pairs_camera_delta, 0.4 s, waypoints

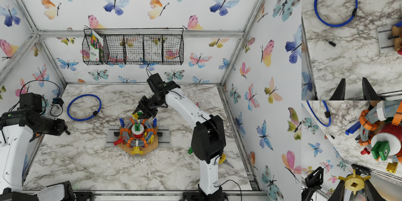R -66 70 811, -70 51 50, 66 73 18, 34. L -394 121 739, 7 25 96, 98 14 -11, 28. Camera 883, 0 -63 -78

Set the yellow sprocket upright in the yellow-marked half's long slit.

R: position x=-5 y=-18 z=-26 rotation rx=+2.5 ry=-3.3 rz=+2.4 grip=-34 | L: grip=+1
